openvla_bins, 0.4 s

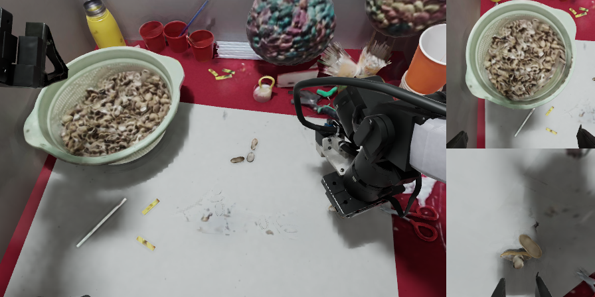R 211 94 520, 8 48 88, 93 -35 11, 24. L -236 -92 352, 8 2 100, 99 7 -8, 92. Camera 551, -4 -48 -88

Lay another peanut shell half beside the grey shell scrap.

129 133 133 124 123 119 65 128 128 128 128 128 128 255
